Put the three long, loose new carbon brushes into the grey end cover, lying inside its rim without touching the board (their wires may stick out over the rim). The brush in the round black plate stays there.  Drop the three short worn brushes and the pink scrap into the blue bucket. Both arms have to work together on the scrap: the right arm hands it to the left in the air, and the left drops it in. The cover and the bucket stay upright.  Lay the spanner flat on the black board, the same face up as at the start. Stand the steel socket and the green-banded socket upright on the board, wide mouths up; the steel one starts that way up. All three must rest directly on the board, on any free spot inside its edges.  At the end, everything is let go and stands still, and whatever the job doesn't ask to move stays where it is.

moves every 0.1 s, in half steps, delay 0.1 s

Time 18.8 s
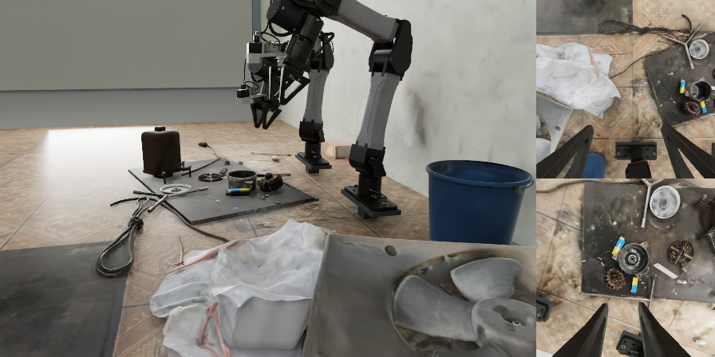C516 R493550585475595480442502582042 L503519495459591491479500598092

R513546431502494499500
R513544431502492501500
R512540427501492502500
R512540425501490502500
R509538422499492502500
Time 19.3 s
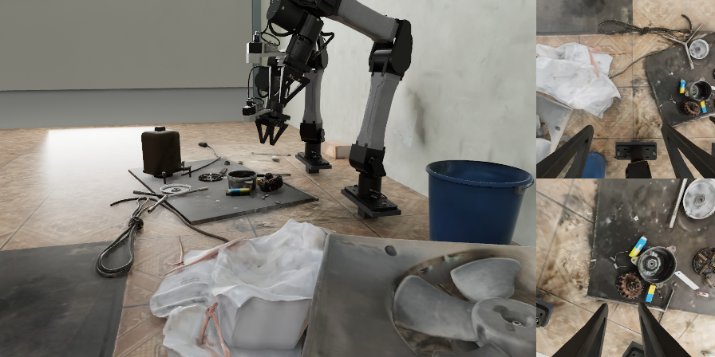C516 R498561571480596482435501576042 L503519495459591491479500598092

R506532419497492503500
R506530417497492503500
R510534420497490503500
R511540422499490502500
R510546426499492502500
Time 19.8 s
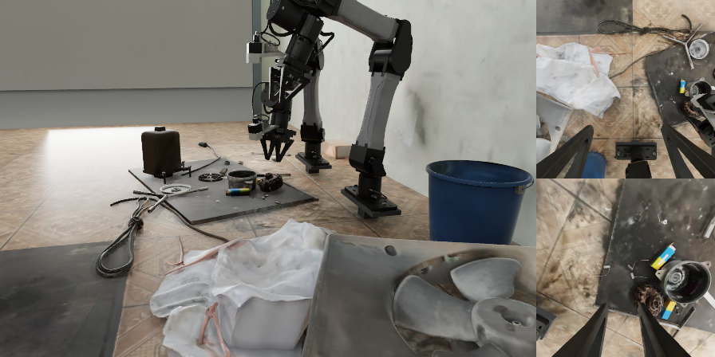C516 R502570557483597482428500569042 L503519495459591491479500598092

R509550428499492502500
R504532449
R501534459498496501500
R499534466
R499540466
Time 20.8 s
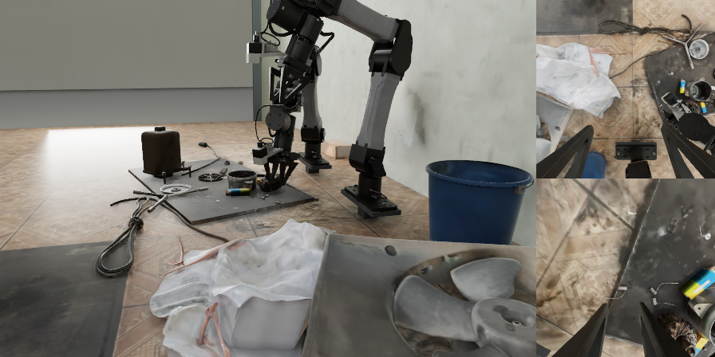C516 R504584544484597480424501565042 L503519495459591491479500598092

R505540505
R505538505
R505536504
R505536505
R505530505
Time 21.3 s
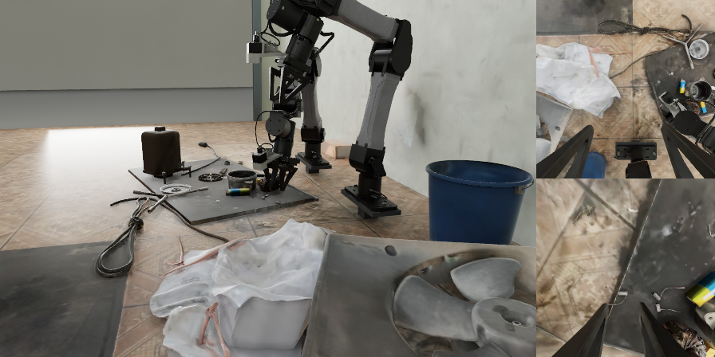C516 R504588544484597480424501565042 L503519495459591491479500598092

R507526506
R505520505
R506520508
R506520508
R506520510507500498500
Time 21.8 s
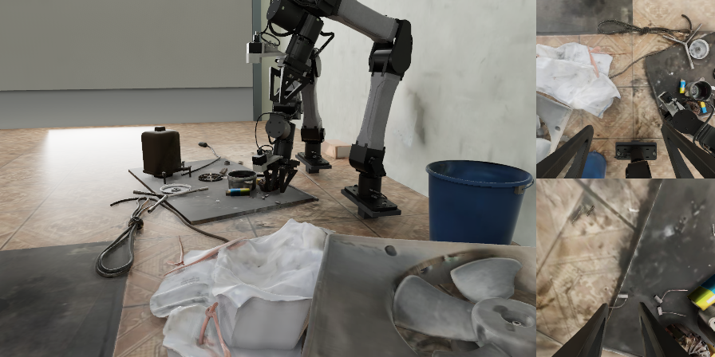C516 R504589544484596479424501565042 L503519495459591491479500598092

R506520510507500498500
R506520510507500498500
R508520510507500498500
R508518508
R506516508
R506512508
R506512508
R506512508
R506512508
R506512508
R506512508
R504510507
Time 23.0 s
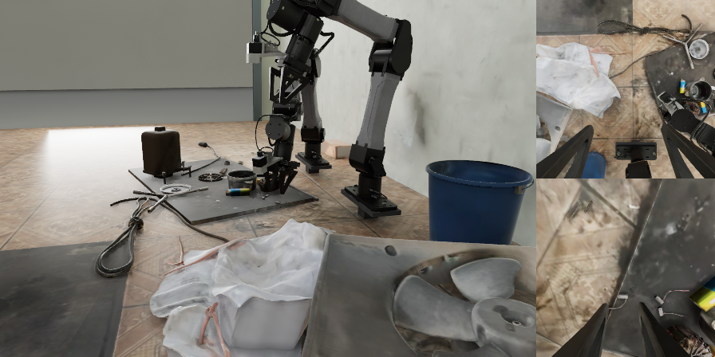C516 R504591544484597480424501565042 L503519495459591491479500598092

R504508507
R503504505
R501502504
R501502504
R501502504
R501502504
R501502504
R501502504
R501502504
R501500504
R501500504
R501500504
R505512505501504498500
R508522508501506498500
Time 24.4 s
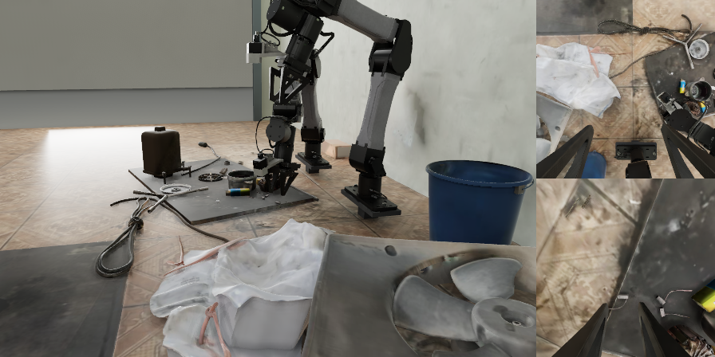C516 R505592544485597481424500565042 L503519495459591491479500598092

R509526507501506498500
R504526499
R497518489494504500500
R495514486493502502500
R494512486493502502500
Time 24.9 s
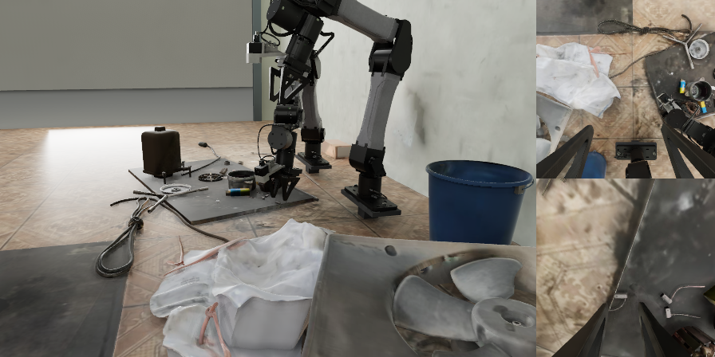C516 R507597547486598485425500567042 L503519495459591491479500598092

R495514486493502502500
R495516488493500502500
R495510488493500502500
R495504488
R495504488
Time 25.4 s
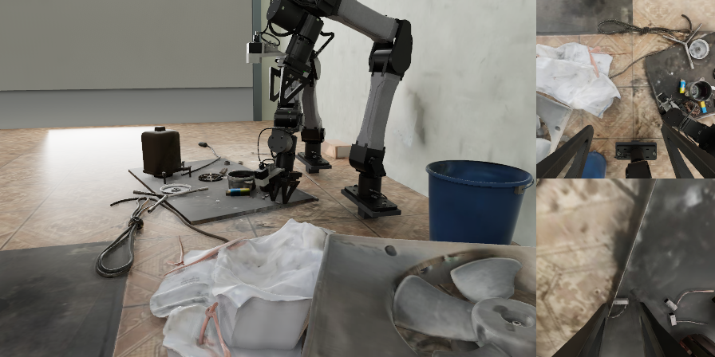C516 R507599547486598484426500567042 L503519495459591491479500598092

R495504488
R495504488
R495504488493500502500
R496504491
R496504493
R498504493
R498504493
R498504493
R498504493
R498504493
R498504493
R498504493
R498504493
R498504493
R498504493496500501460
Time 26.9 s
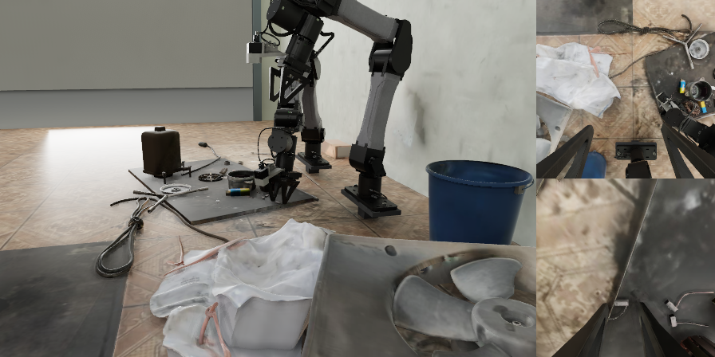C516 R506599546485598484426500567042 L503519495459591491479500598092

R498504493496500501460
R499504496498500499481
R499504496498500499484
R499504496498500499484
R499504496498500499484
R499504496
R499504496
R499504496
R499504496
R499504496
R499504498
R499504498
R501504498
hold
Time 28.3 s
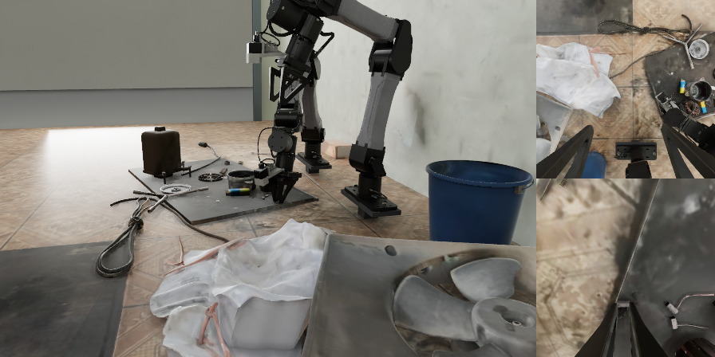C516 R506599545485597482426501567016 L503519495459591491479500598092

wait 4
R500484500
R500464500
R500438500
R500412500
R496386499
R494364498
R478360511
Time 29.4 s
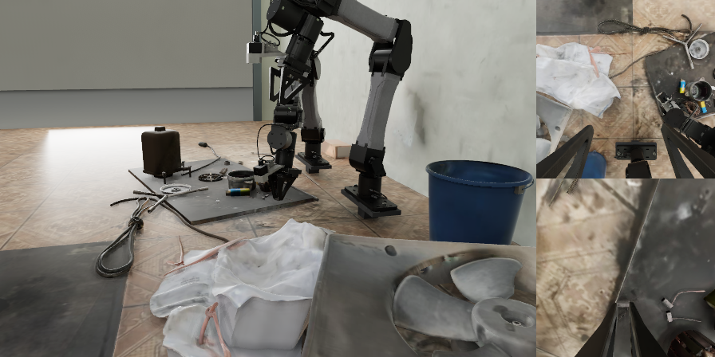C516 R506595545485598484426500567016 L503519495459591491479500598092

R466364520
R448390538500500500490
R435410548
R430430551500498500490
R429438547
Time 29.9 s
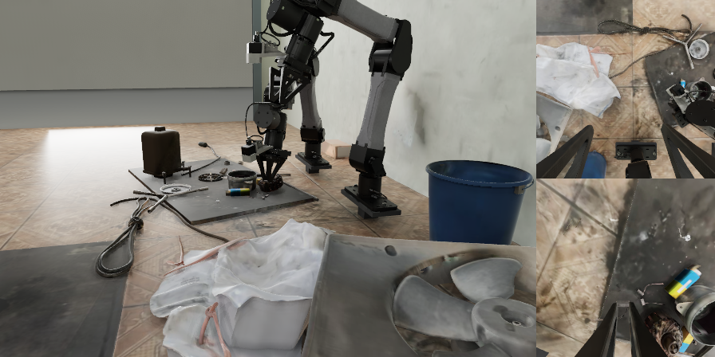C516 R496582548484597484428500570016 L503519495459591491479500598092

R429440541496496501490
R430442537495494503490
R428444534495494503490
R427450532495494503490
R426456534495494503490
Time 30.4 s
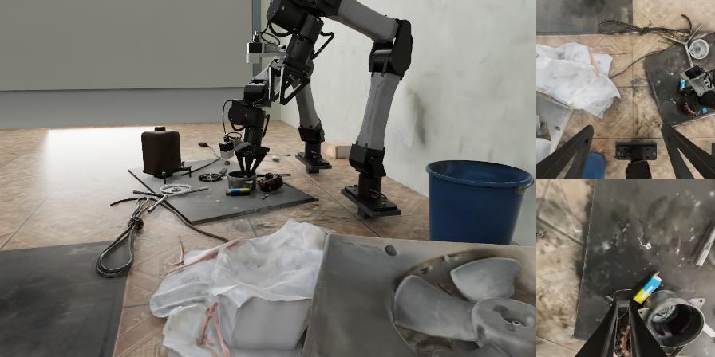C516 R480581556483597485431500572016 L503519495459591491479500598092

R428464536498492501490
R430474537500492500490
R428480534501492498490
R430482535501494498490
R432482537501494498490
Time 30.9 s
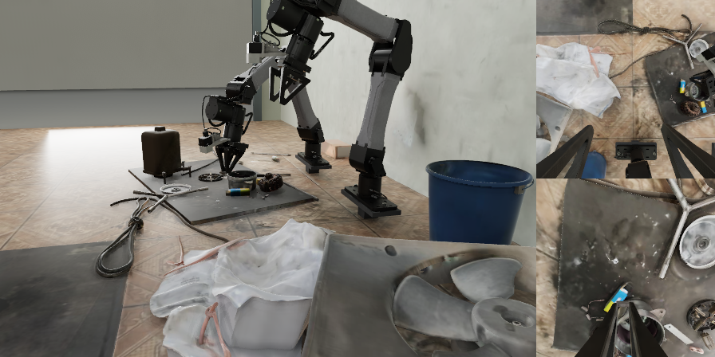C516 R464580563481597483432499573016 L503519495459591491479500598092

R432480537501494498490
R432480537501494498490
R432478537501494496490
R434480538501494496490
R434480538501494496490
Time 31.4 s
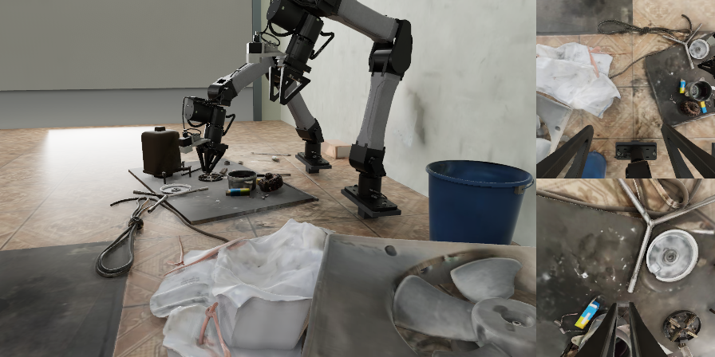C516 R447582570480597484433499575016 L503519495459591491479500598092

R436482538501494496490
R437484541499494496490
R439488541499494496490
R443498540500494494490
R447504535502494494490
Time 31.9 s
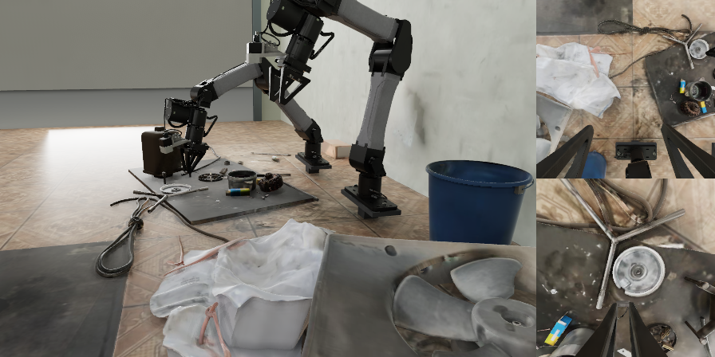C516 R431584578479596484435498576016 L503519495459591491479500598092

R471498523502492494490
R487508517500492494490
R497510512500492494490
R493512509499494496490
R493510509
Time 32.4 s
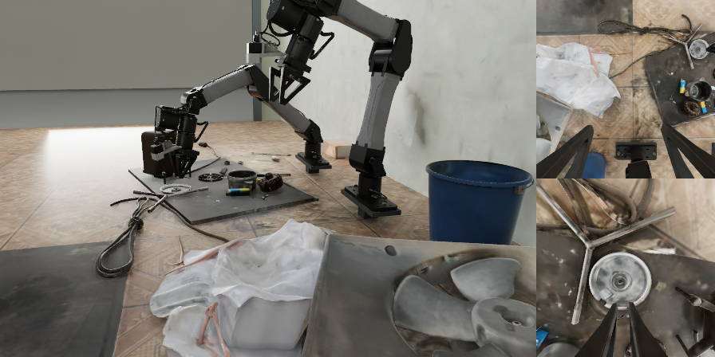C516 R425590582481597486434499575016 L503519495459591491479500598092

R490502506
R489494501495496503490
R490492499495496505490
R492500500495496503490
R498504501
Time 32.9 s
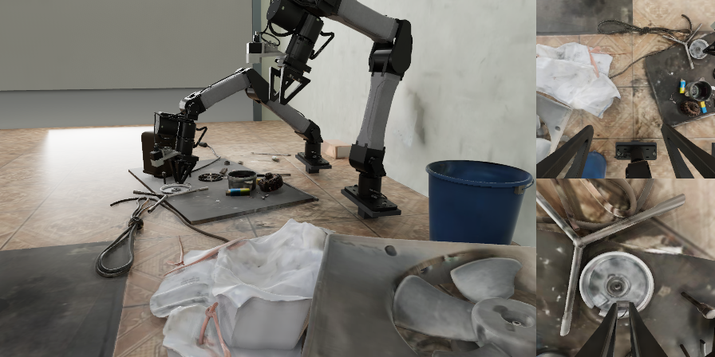C516 R424594582482597486434499575016 L503519495459591491479500598092

R498504501
R497506503
R499502504
R499498504
R501498504
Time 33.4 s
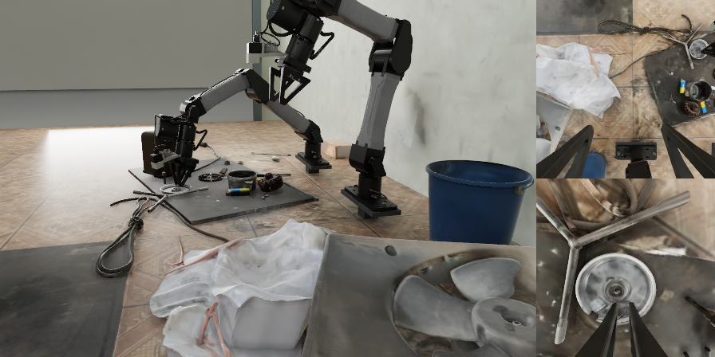C516 R424596582481597485434499575016 L503519495459591491479500598092

R501498504
R501498504
R501498504
R501498504
R501498504
R503498505
R503498505
R503498505
R503498505
R503498505
R504498507
R507500512
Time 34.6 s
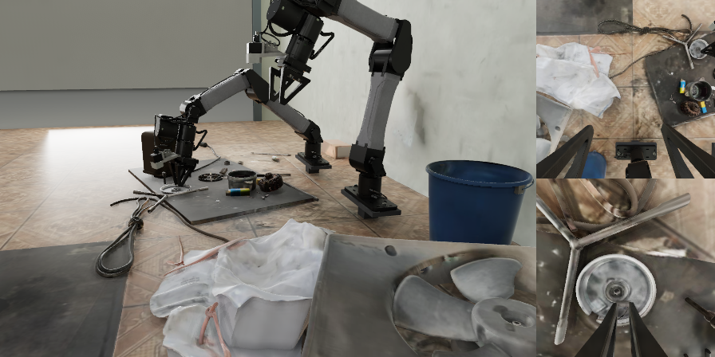C516 R424596582481597484433499575016 L503519495459591491479500598092

R509500513
R511500513
R511500513
R511500513
R511500513505498497514
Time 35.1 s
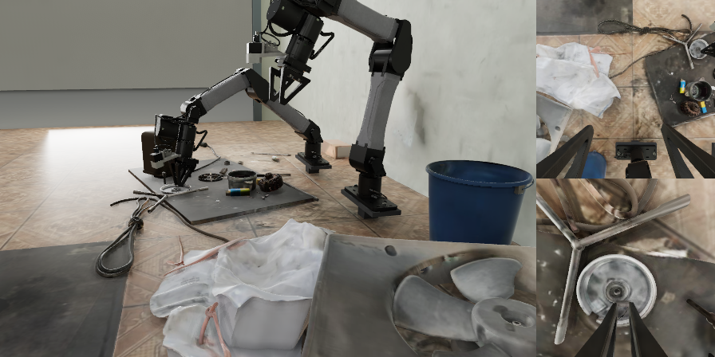C516 R424596582481596482433501574016 L503519495459591491479500598092

R511500513505498497506
R511498513505498497500
R501488511
R497484510
R497484510
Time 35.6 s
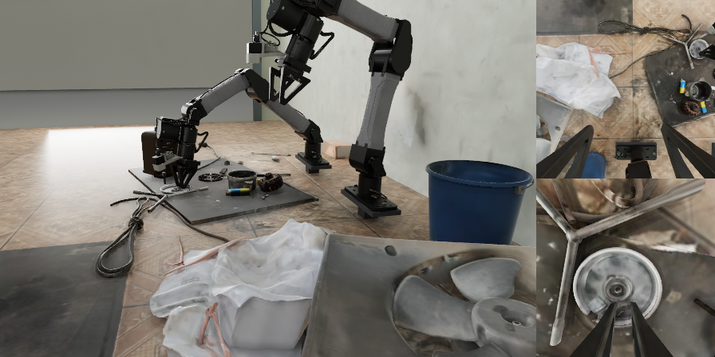C516 R425598583483597483433502574022 L503519495459591491479500598092

R498484508
R498460508
R498438508
R498410508
R496382507
R508370502503496505500
R527368499503490503500
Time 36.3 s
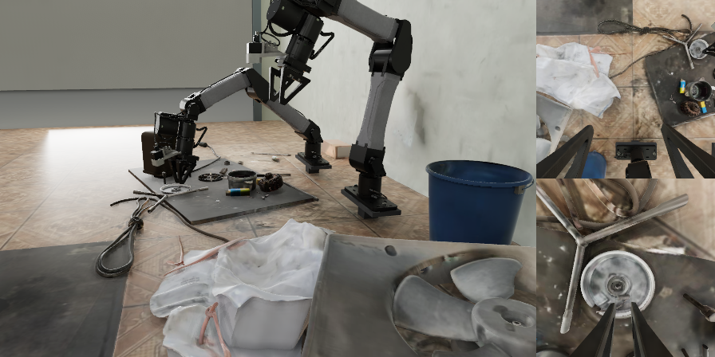C516 R424593582483597483433502574022 L503519495459591491479500598092

R556380491503482503500
R569380482501476504500
R583392471500468508500
R593412465500466506500
R594434466499464504500
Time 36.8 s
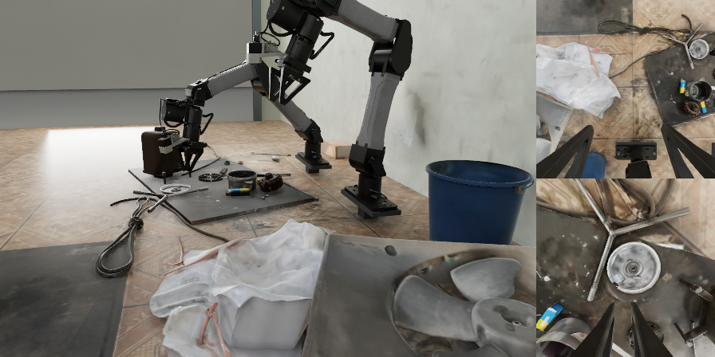C516 R433582580486598483425501566022 L503519495459591491479500598092

R589444464496464505500
R581442462494464507500
R576438457491466510500
R573434452488464513500
R575434452488464513500
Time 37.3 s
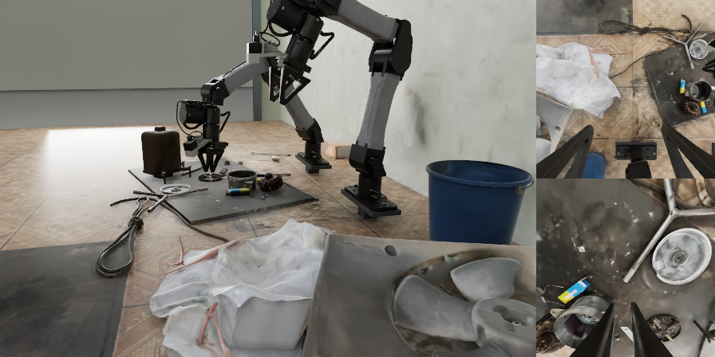C516 R452583575494599484413503549022 L503519495459591491479500598092

R575436452489464511500
R573440452487466511500
R575444454487466509500
R578446457488466507500
R577444455488466507500
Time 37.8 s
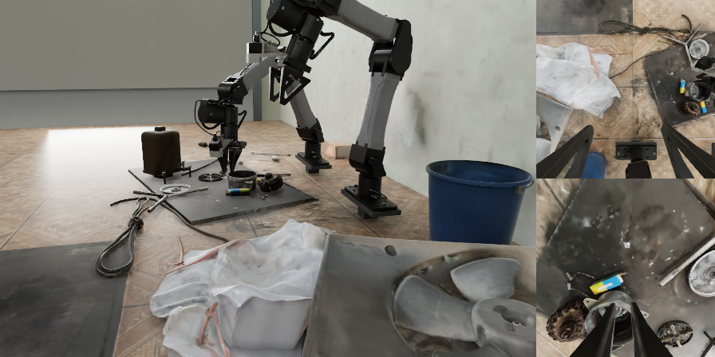C516 R468581568497598482404502529022 L503519495459591491479500598092

R579444455488466507500
R581448456488466507500
R582454458488466507500
R580466460488466507500
R575478460488468507500
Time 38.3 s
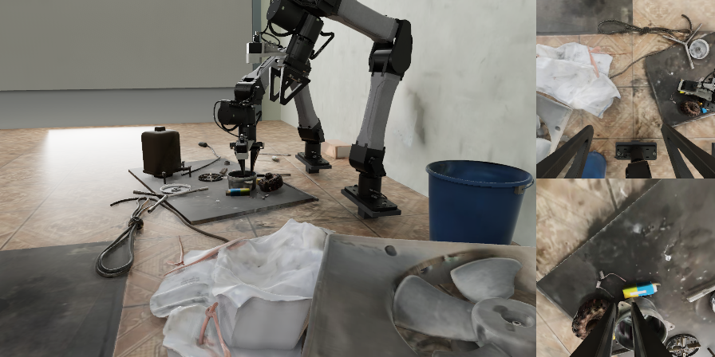C516 R484582561501598482400503508022 L503519495459591491479500598092

R548472470488478505500
R530482475486484505500
R515490477486490506500
R515502483488490505500
R511490484488492505500
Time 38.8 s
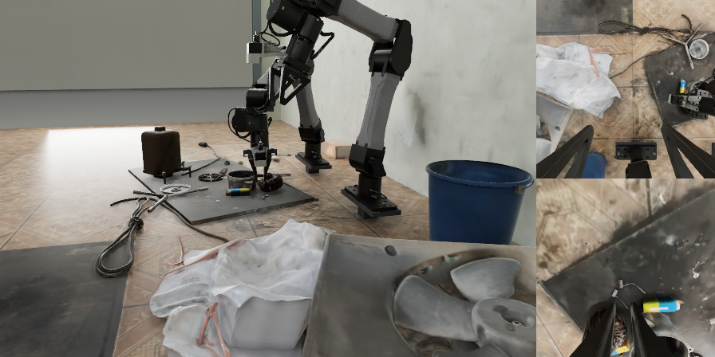C516 R493587558503598481400502496022 L503519495459591491479500598092

R505490481488494505500
R505494483489496503500
R506498485491496502500
R506498487494496500500
R506500487494496500500
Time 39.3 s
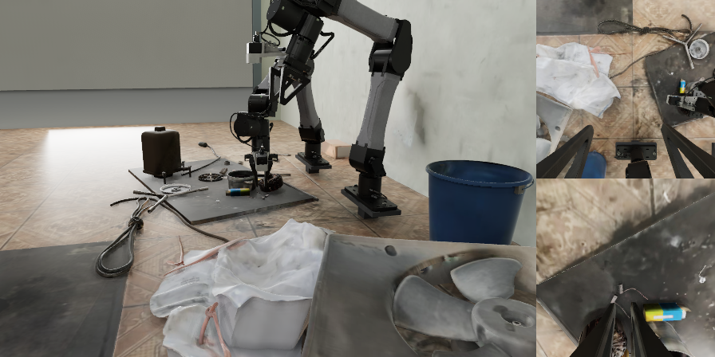C516 R493590557501598479400500495022 L503519495459591491479500598092

R507504489496496499500
R510506492
R510506492
R510500492496496499500
R509494490496496499500
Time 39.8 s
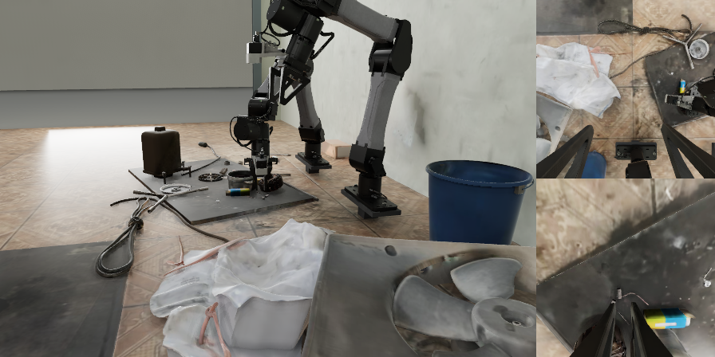C516 R493593557501598478400500495022 L503519495459591491479500598092

R509488490496496499500
R509488490496496499500
R508488492
R508488492
R510488492
R510488492
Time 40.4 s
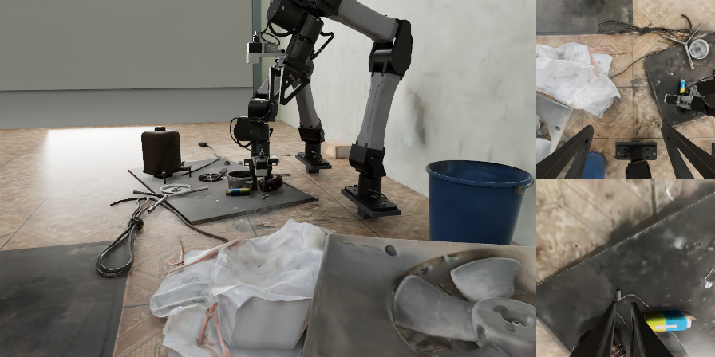C516 R493593556501597478400499495022 L503519495459591491479500598092

R510488492
R510488492
R510488492
R510488494
R505488495
R502488499
R501488498
R500488500
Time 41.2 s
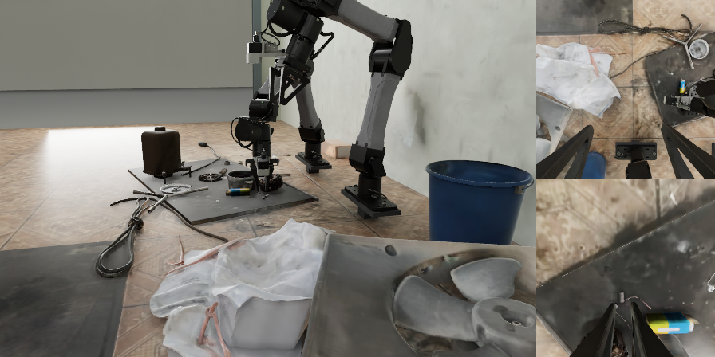C516 R494593556502597477400500494022 L503519495459591491479500598092

R500488500
R500488500
R500488500
R500488500
R500488500
R500490500
R499488498
R502502494
R506512493
R507518491
R505524495
R503530497
R500532500
R500536500
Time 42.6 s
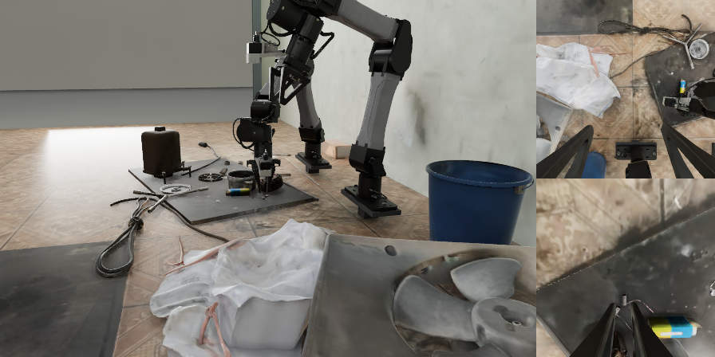C516 R495594555502597476400500492022 L503519495459591491479500598092

R500538500
R500540500
R500534500
R500528500
R500522500
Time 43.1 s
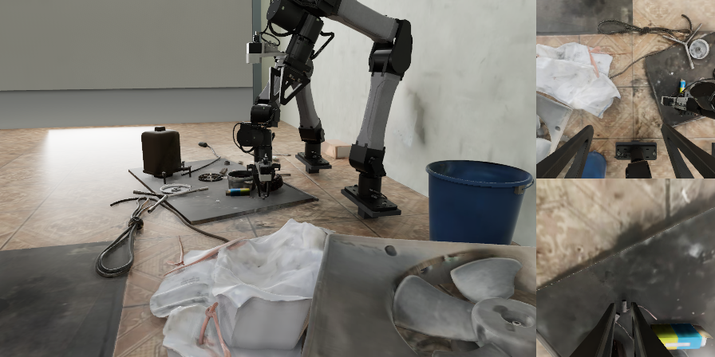C516 R495597555502597476400500492022 L503519495459591491479500598092

R502520501
R501518502
R501510502
R500506500
R500506500
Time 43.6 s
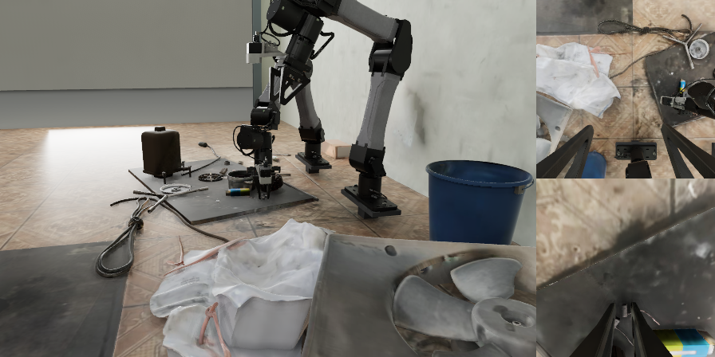C516 R495599555502597476400500492022 L503519495459591491479500598092

R500506500
R500506500
R500504500
R500506500
R500504500
R499504502
R499506502
R499504502
R499506502501500498478
R499504502501500498478
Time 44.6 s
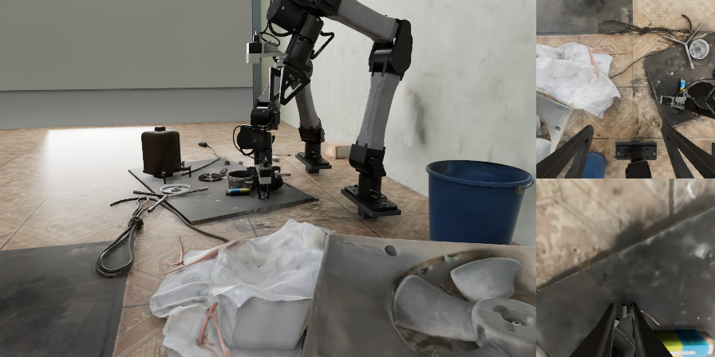C516 R495599555502597476400500493014 L503519495459591491479500598092

R501506502502502499493
R501506504502502499494
R501506504502502499495
R501506504502502499495
R501506504
R501506504
R501506504
R501504504
R501504504
R501504504
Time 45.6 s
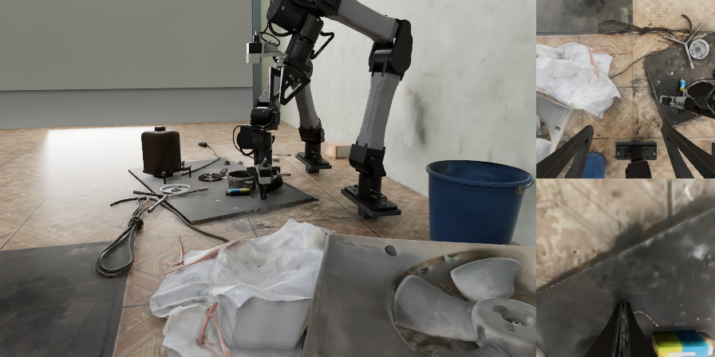C516 R495599554502597475400500493006 L503519495459591491479500598092

R501504504
R501504504
R501504504
R501504504
R501504504
R501504504
R501504504
R501484504
R501466504
R499438502
R499412502
R493386496
R487366494493500504495
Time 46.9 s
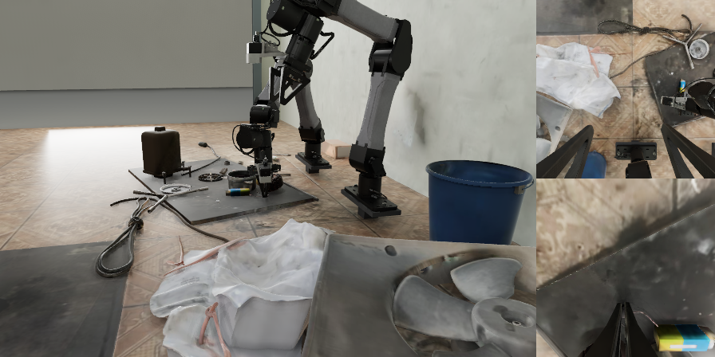C516 R496597556504598480400503493006 L503519495459591491479500598092

R469360500490502508495
R457362507490504508495
R438388520492506506495
R426410529495506505495
R421430532495506505495
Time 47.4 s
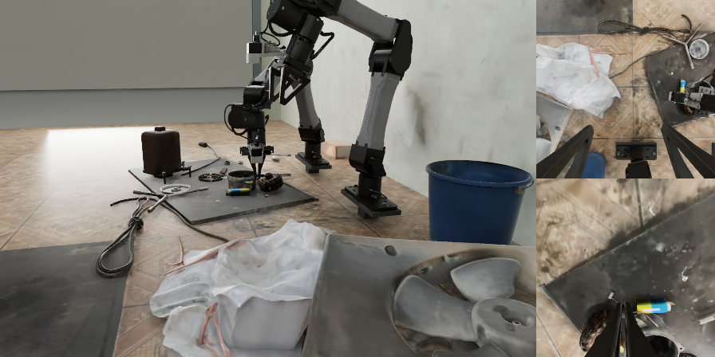C516 R489582556502598478400502498006 L503519495459591491479500598092

R422448528495504505495
R422466526495504503495
R424480527498502501495
R422484526498502501495
R421480524496502501495
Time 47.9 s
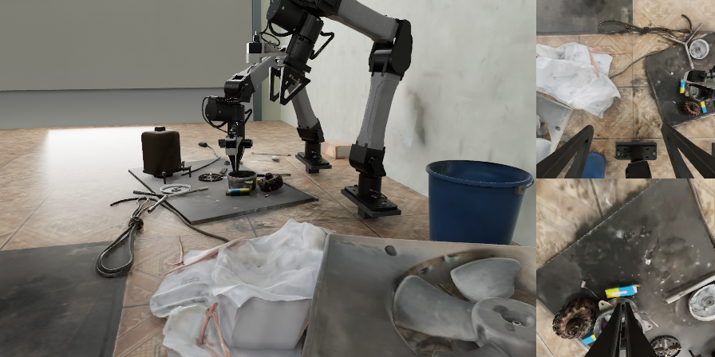C516 R472579562499598478400501506006 L503519495459591491479500598092

R419476521495502503495
R419476521495502503495
R421476524495502503495
R423478524495504503495
R422478526496504501495
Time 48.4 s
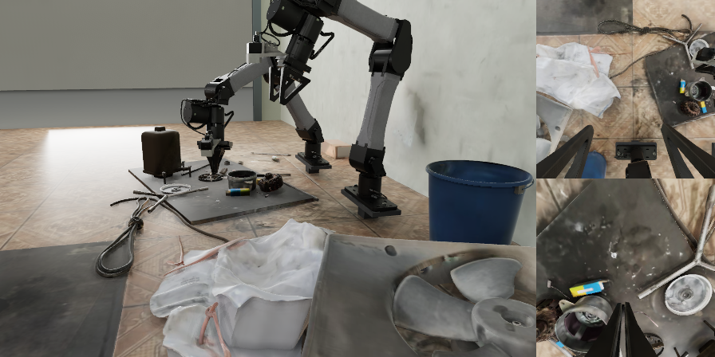C516 R456581566498598478401500512006 L503519495459591491479500598092

R424478527498504501495
R424482527498504501495
R426484527498504501495
R430494528498504501495
R434502528498502499495
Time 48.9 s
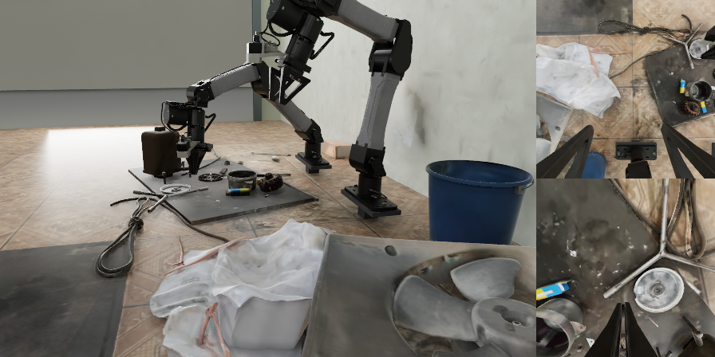C516 R437584572495597478402499520006 L503519495459591491479500598092

R461496520
R475502514496498499495
R490506508
R486508505495496503495
R484508504495496503495
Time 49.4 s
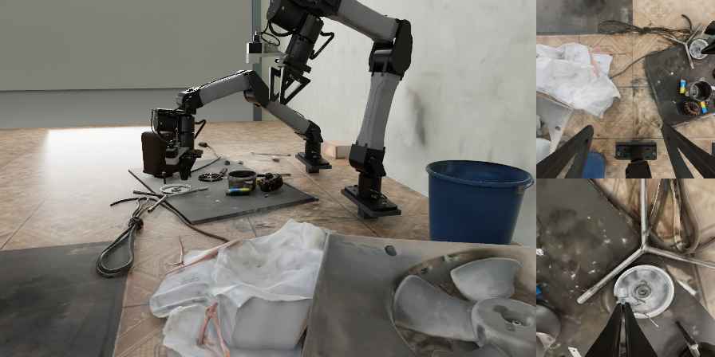C516 R430590575496598479403501523006 L503519495459591491479500598092

R485508502495496505495
R485506500495496505495
R486504498494496507495
R486504496494496507495
R488504499494496507495
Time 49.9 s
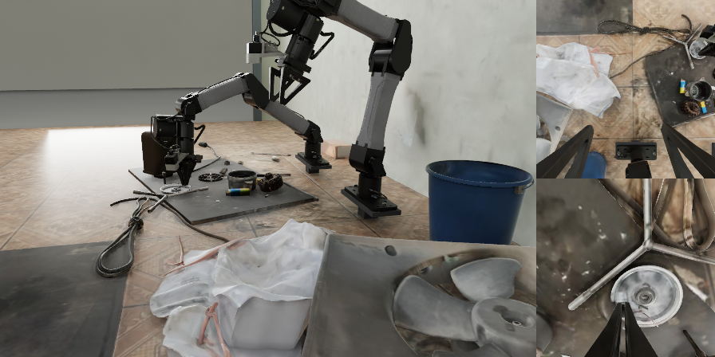C516 R430594576498598479403503523006 L503519495459591491479500598092

R486504498494496507495
R485502496494496507495
R485496496494496507495
R485494496494496507495
R486494496494496507495
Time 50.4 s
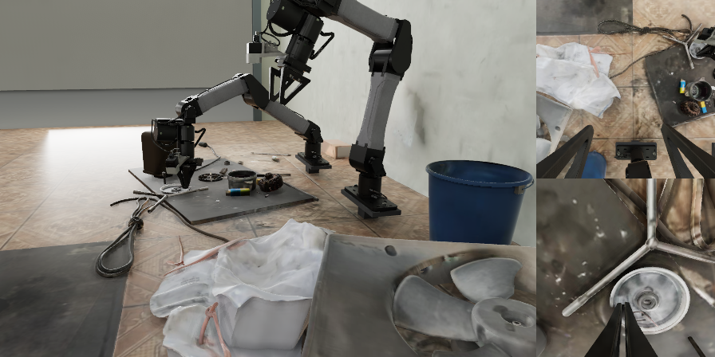C516 R430597576497598479403502523006 L503519495459591491479500598092

R488494499495496505495
R488488499495496505495
R488486499495496505495
R488486499495496505495
R488486499495498505495
R488486499494498507495
R488486499496498505495
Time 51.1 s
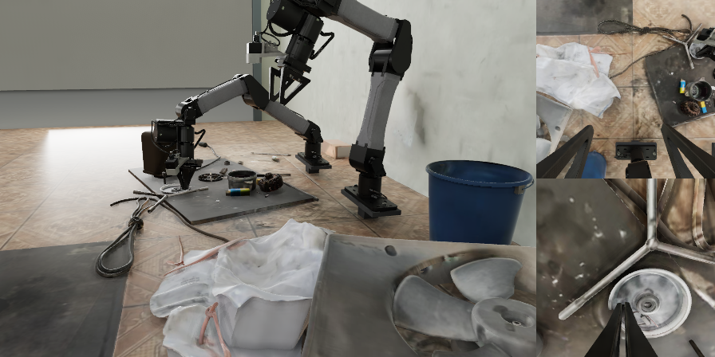C516 R430598576497598479403502523006 L503519495459591491479500598092

R490488497496498505495
R492486498496498505495
R492486498496498505495
R492488498496498505514
R492488498496498505510
R492486498496498505507
